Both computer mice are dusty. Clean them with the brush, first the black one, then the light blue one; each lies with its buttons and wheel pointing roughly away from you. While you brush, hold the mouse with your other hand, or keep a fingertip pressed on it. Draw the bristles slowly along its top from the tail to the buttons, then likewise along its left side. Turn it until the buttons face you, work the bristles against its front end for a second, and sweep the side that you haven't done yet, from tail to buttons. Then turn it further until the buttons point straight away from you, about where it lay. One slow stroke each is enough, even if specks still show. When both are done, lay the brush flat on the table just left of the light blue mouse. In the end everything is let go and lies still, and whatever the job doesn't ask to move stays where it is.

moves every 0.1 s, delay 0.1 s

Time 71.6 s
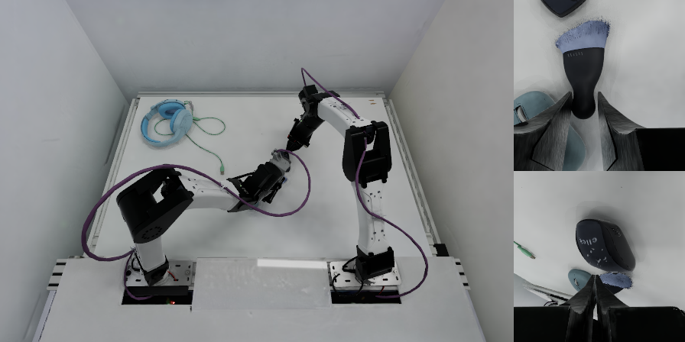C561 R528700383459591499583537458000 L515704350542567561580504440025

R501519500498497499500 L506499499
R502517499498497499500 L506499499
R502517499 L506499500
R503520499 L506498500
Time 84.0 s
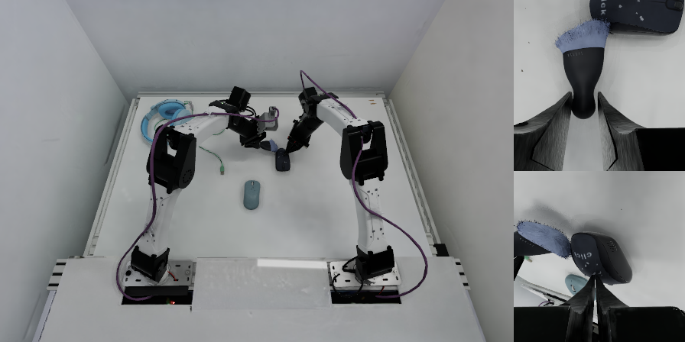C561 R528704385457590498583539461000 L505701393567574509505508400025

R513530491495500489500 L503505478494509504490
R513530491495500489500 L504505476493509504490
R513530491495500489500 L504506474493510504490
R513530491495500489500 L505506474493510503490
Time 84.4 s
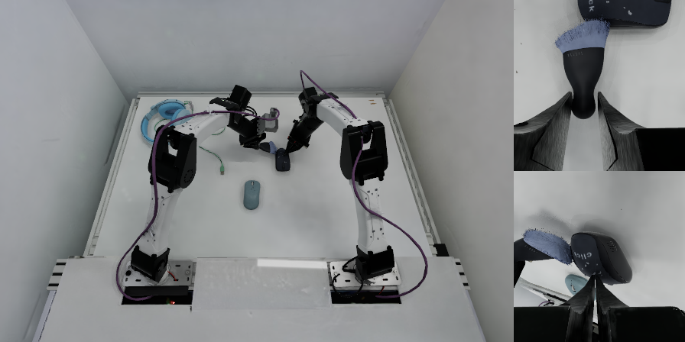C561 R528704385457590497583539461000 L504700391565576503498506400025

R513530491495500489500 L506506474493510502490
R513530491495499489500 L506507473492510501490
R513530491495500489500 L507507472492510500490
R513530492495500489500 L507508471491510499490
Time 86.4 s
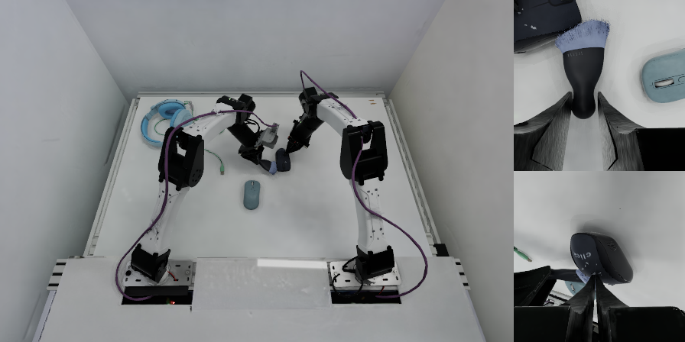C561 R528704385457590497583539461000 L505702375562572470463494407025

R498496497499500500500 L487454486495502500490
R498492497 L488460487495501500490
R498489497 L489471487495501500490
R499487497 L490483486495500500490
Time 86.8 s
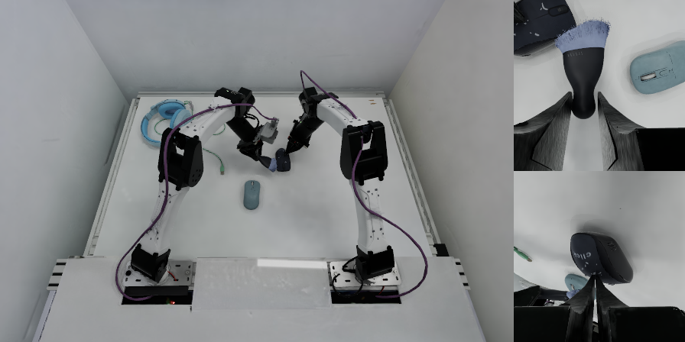C561 R528704385457590497583539461000 L505694374562572468460493408025

R499484497 L492486488496500500490
R499481499 L495486490497500500490
R498479500 L495487490497500500490
R499479500 L495487491
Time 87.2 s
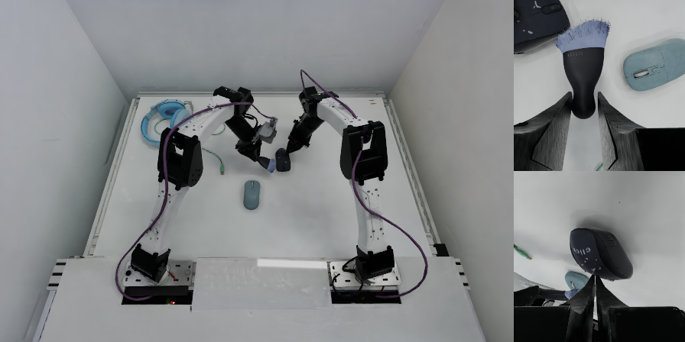C561 R528702384457590496583538460000 L503693372561571466460491409025

R499483499 L497488494
R499485498 L498493496
R499487499 L499501497
R499487500 L499507498
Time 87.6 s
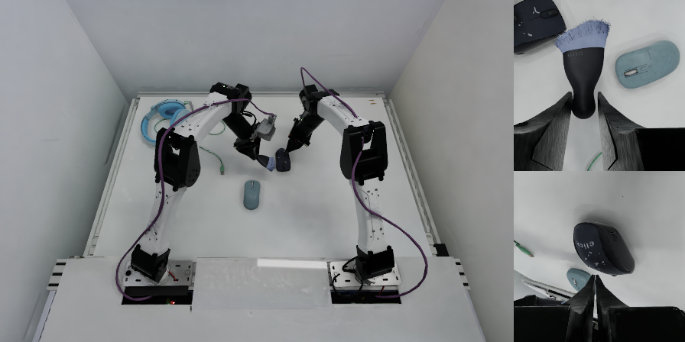C561 R528701384457590496583538460000 L503688371562571466460492409025

R499487500 L499509499
R498487500 L499507500
R499489500 L500507500
R499491500 L500507500
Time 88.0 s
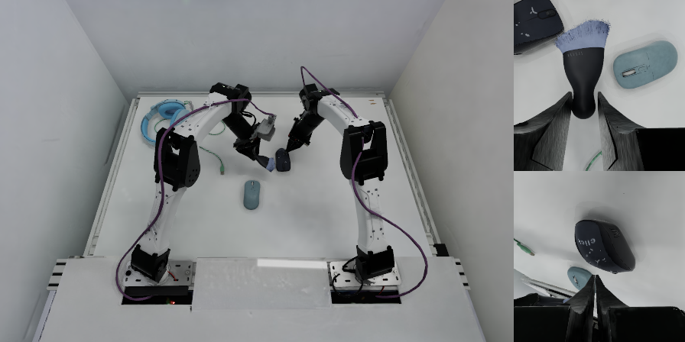C561 R528700384457590495584538460000 L502688371562571466460491409025

R499492500 L500506500
R499493500 L500505501
R499494501 L500505501
R499495501 L500505501
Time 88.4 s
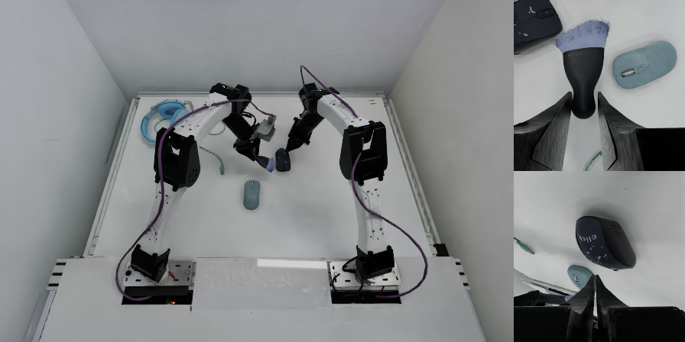C561 R528699384458590495584537460000 L502688370562571465460490409025

R500495502 L500505501
R500495502 L500504501
R500495502 L500503501
R500496502
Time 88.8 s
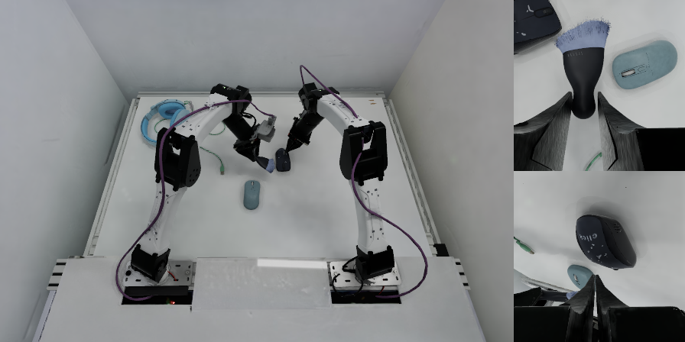C561 R528699384458591495584537460000 L502689370562570465460489409025

R500498501
hold
hold
hold
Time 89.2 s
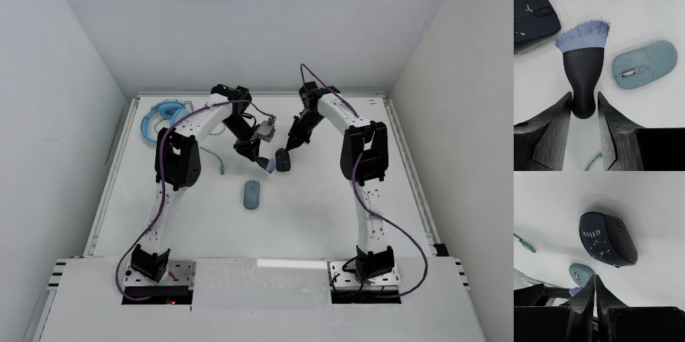C561 R528697384458591496584538461000 L502690370562570465460489409025

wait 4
R499500499502495494540 L496495495
R498499498505489489540 L493491489
R497498497507484484540 L487484479500499500490
R496501493506480481540 L483470474503498498490
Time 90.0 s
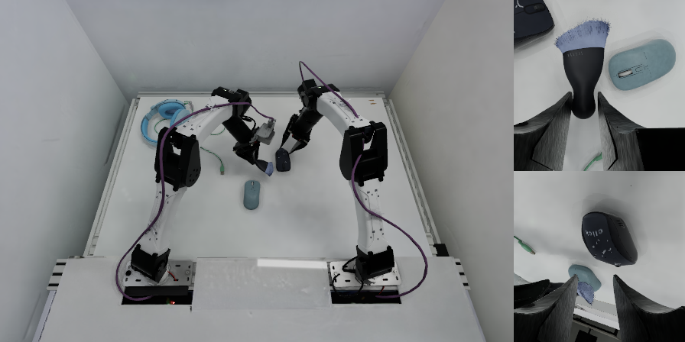C561 R527695385462592499587536465039 L501693368560570462460485409025

R500510489503480480540 L483464470507494497490
R506519487500482479534 L484466468510490496490
R511527486497485480511 L488475472509488497490
R512528487497486480505 L491485474509485497490
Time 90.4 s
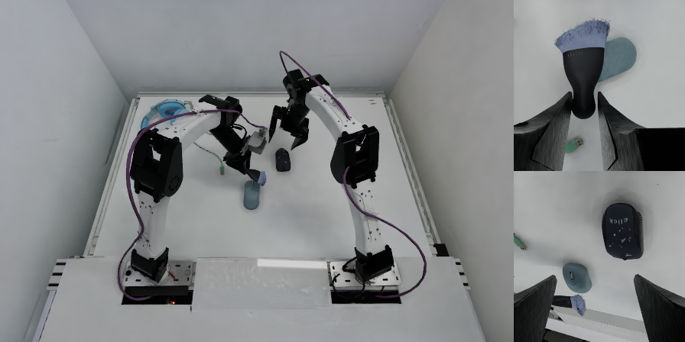C561 R523689385473596505595527484085 L494687355562570465464485408025

R510525489498485481500 L493491476509483497490
R508522491499485482500 L492495474507483498490
R507527492498486483500 L492492474508482498490
R508533492497488484500 L494491476510481498490
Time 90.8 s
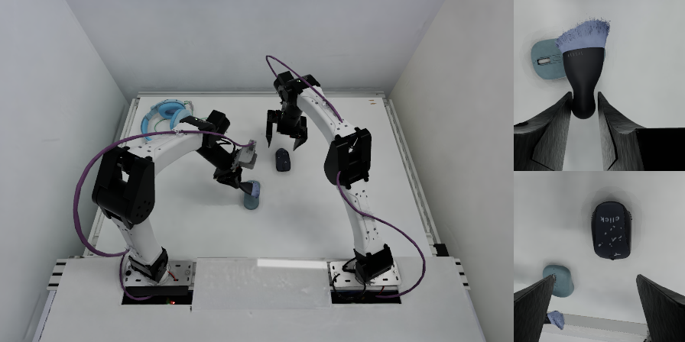C561 R523690384485599506599516495087 L489687343566571474476487404025

R509537493496490485500 L495493475509482498490
R510542494494493487500 L494494473508481499490
R509544494493495490500 L494494476508481499490
R509546495492496491500 L493496477507481499490
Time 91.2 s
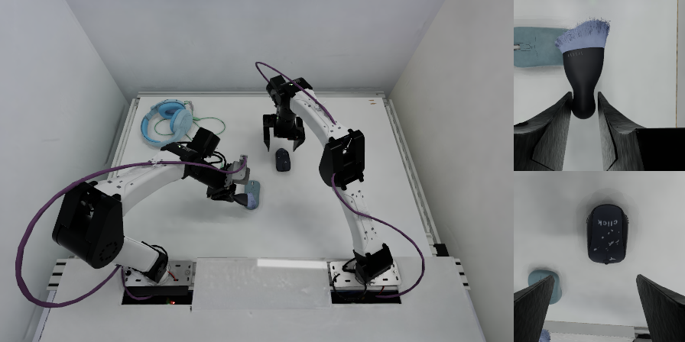C561 R523694383494600507600506504087 L484686330569571490493493400025

R508541495493497493500 L496495487506485499490
R507539496493497493500 L498495493505486499490
R506537496494497494500 L498496495505488499490
R506537496494497494500 L497499492504489500490
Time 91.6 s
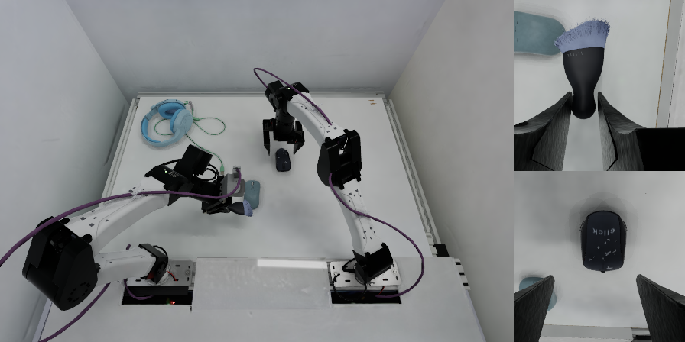C561 R524698382497600504600503504087 L482686323570571501505497400025

R505535496495497495500 L497497492504490499490
R505532496495497495500 L499495496504491499490
R506532496495498495500 L500497498504491499490
R506532495494498495500 L500497499504492499490
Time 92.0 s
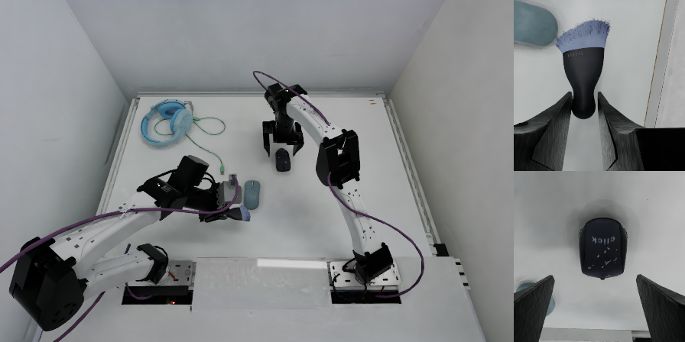C561 R524701382497600503600503504087 L480686318570571507512498401025

R506533495494498495500 L500497499504493499490
R506534495494498495500 L500496500504493499490
R506533495494498495500 L501496501504494499490
R506530495495498495500 L502497503504495499490
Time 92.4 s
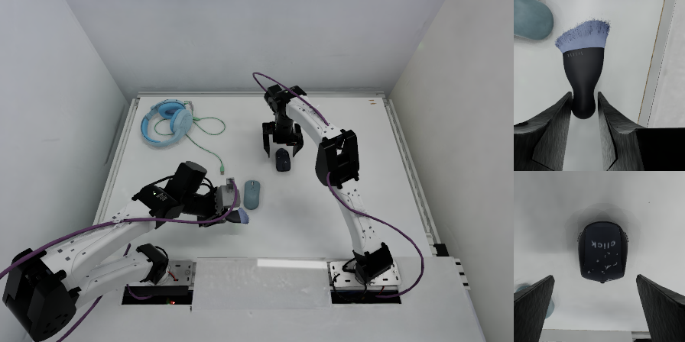C561 R524703382497600502600503504087 L479686315569571510516499401025

R506528495495498495500 L502497505504496499490
R506527495495498495500 L503497506504497499490
R506527494494498495500 L504496507504497499490
R506527494495498495500 L504495507504497499490
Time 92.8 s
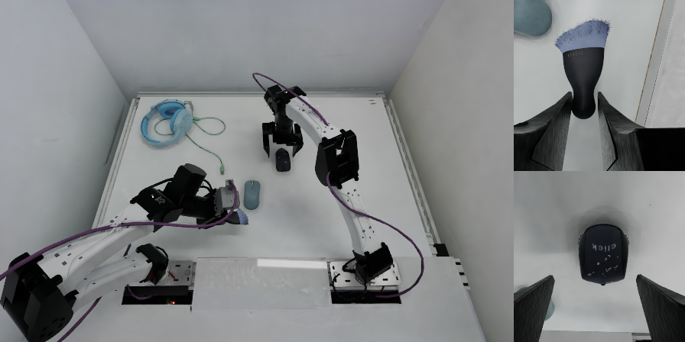C561 R524703383497600502600502504087 L478686315569572511518499402025

R506525494495498495500 L504495507504498499490
R504515496497498497500 L504495507504498498490
R502504498 L503496505503498499490
L502498503
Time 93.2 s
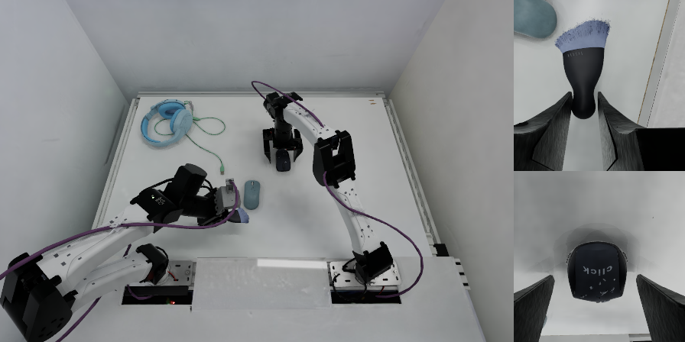C561 R526710381502600498600499506087 L479686316569571514519501402025

R500498499
R500498499
R499497500
R499496501
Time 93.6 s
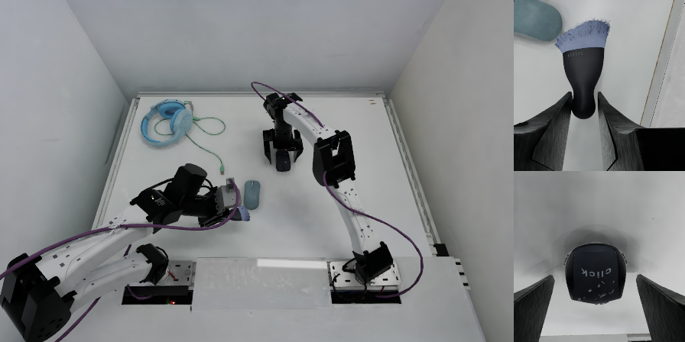C561 R526711381502600497600498507087 L480685317569570516520503402025

R499496501
R499496501
R499496501
R499496501
R499496501
R499496501
R499496501
R499496501
R499496501
R499497501
R499497501
R499497501
R499497501501500500460
R499497501501500500460
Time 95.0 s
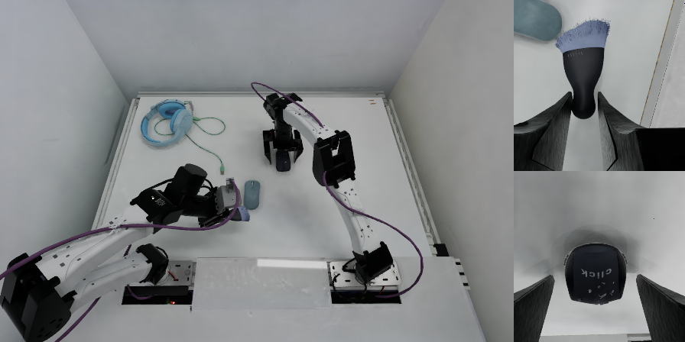C561 R526711381502600497600498507087 L479685316569571516520503402025

R499497501501500500460
R499497501501500500460
R499497501501500500460
R500497501501500500460
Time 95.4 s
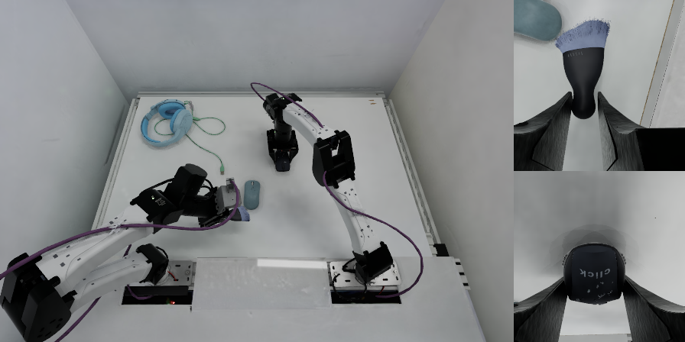C561 R526711381502600497600498507055 L479685316569571516520503402025

R500493502
R500488502
R500489502500483500490
R502492499499466500490
R503500495498445498490
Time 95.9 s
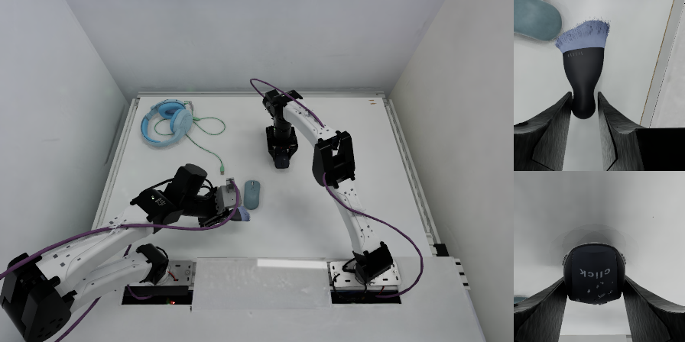C561 R524706383500600501599500512055 L479685316569571516520502402025

R505512490495430496490
R506515490495421495490
R508515492495416495490
R509514494495415495490
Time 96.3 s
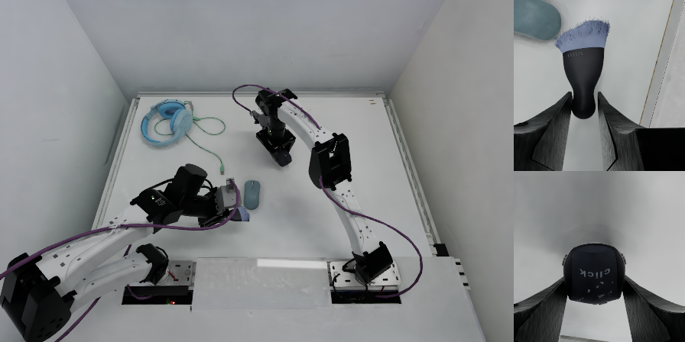C561 R524705382499600502575499566055 L479685316569571516520502402025

R507507500498414498490
R503501506500419501490
R500499508501424502490
R498503509502446502490
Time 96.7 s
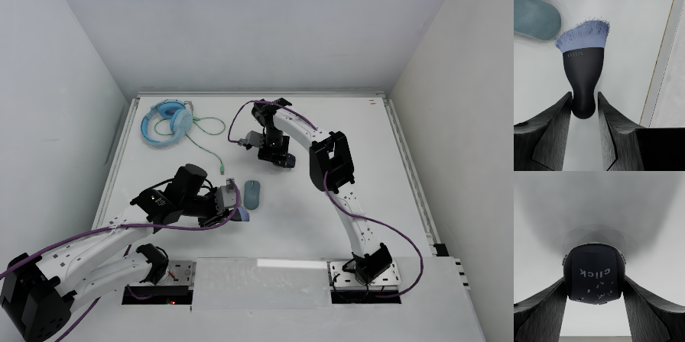C561 R527707379502600496508503600055 L479685316569571516520502402025

R498510508501466501490
R500514505500482500490
R501515502499491499490
R502514499498495499534
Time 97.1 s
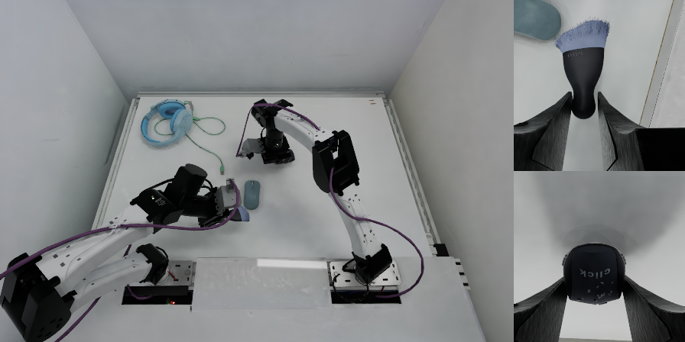C561 R525706382500600500474500597055 L479685316569571516520502402025

R503513497497497499534
R503512496497498498532
R504512495496498498500
R504512495496499498500
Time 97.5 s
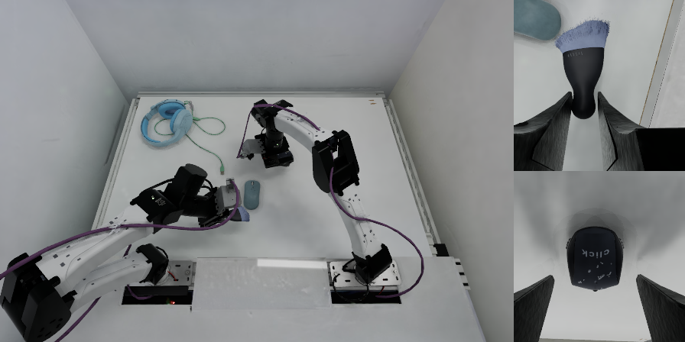C561 R525707383500600501472499596087 L479685316569571516520502402025

R503512495496499499500
R503512495496499499500
R504497495498500499500
R503480496501500500500
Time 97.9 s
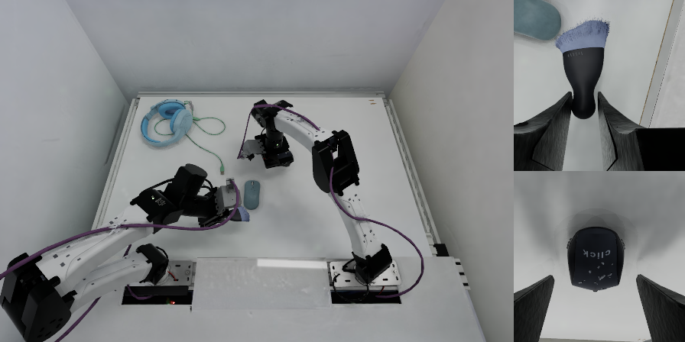C561 R525707383500600500470500596087 L479685316569571516520502402025

R503465497503500501500
R502451499505500503500
R501453499505517504500
R500462500504533504500
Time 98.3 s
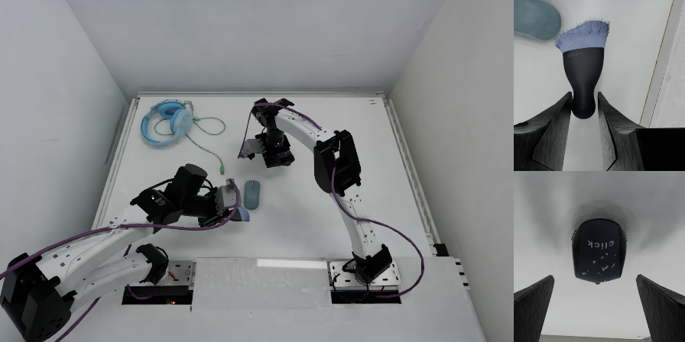C561 R526703382500600501470499596087 L479685316569571516520502402025

R499474502503531504500
R501486500501524502500
R503498496498514500500
R504501496497509499500
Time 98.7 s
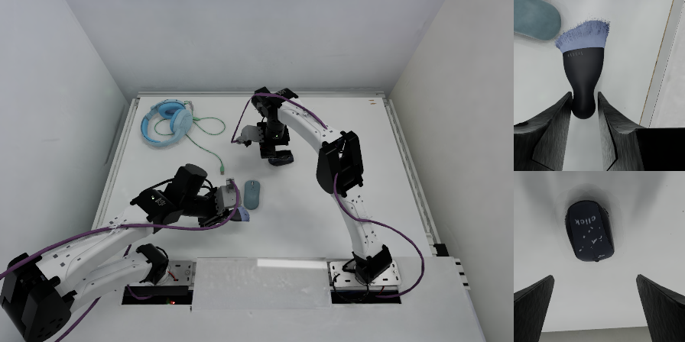C561 R524694383496600507490493599087 L479685316569571516520502402025

R503501499498506500500
R502501501499505500500
R500503501499503500500
R501504500
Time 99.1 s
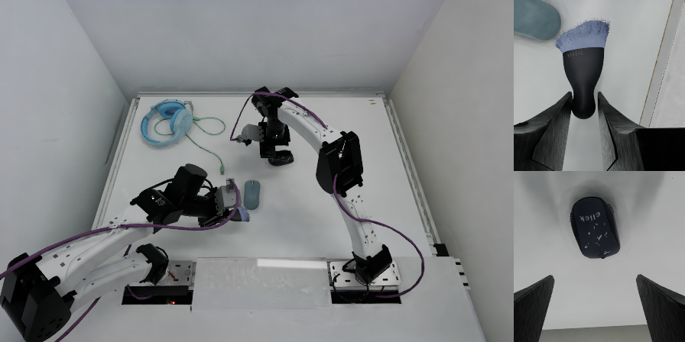C561 R525693381497600505495495600087 L479685316569571516520502402025

R501503500
hold
hold
hold
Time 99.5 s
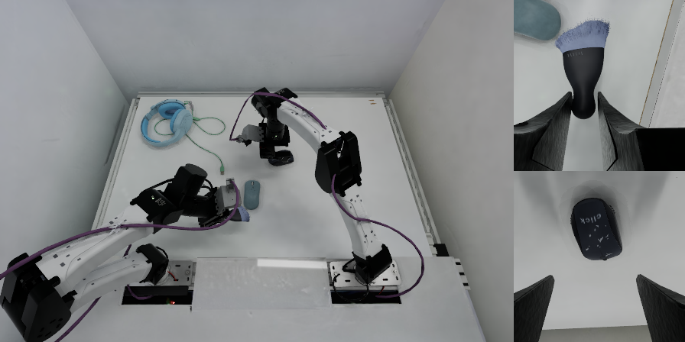C561 R525695381498600504497496600087 L479685316569571516520502402025

hold
R500499501500521501500
R500499501499542502500
R500500501499561504500
R502502497497572504500
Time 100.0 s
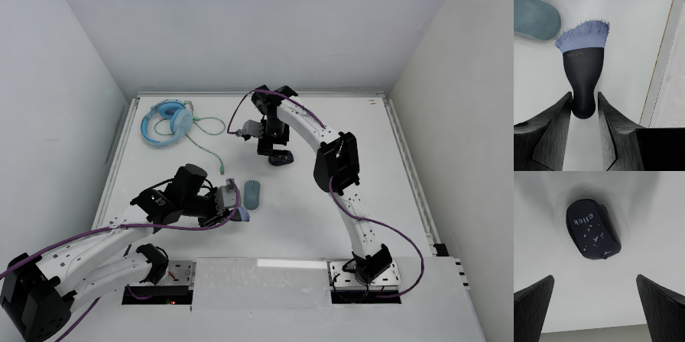C561 R525694383497600506516495599087 L479685316569571516520502402025

R503503492495577504500
R500501493495579504500
R498501493495579505500
R497501493495579505500
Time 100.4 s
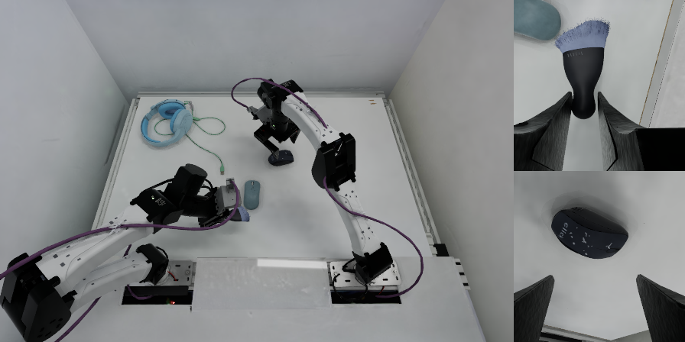C561 R526694383498600506576498565087 L479685316569571516520502402025

R497501493496580505500
R496500495496580505500
R492492499500580506500
R488481507506580507500
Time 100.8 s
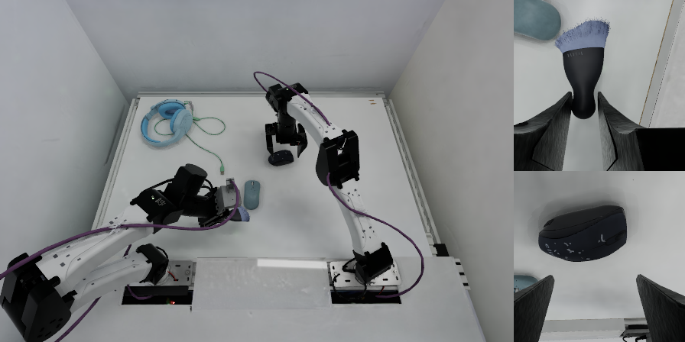C561 R528699379503600498600497506087 L479685316569571516520502402025

R487475510508580507500
R488475512508581507500
R489480513507576507500
R490485511506570506500
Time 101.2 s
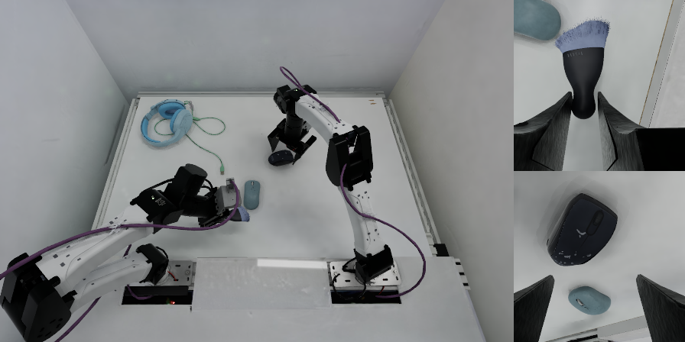C561 R527698378502600498572497430087 L479685316569571516520502402025

R492490511507550498500
R493493510508531490500
R497496509508516482500
R499502505507507477500
